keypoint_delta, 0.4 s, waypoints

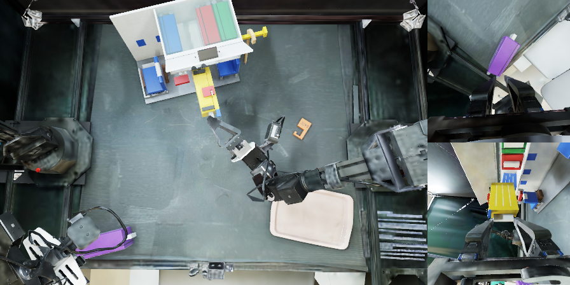R -15 677 166, -65 -15 75, -6 99 14, 46. L -328 715 -139, 1 100 0, 71 -1 -70, 19. Camera 867, -1 99 17, 100 1 0

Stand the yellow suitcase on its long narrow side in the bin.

R497510520498510500499487497 L500500500504500497497500503
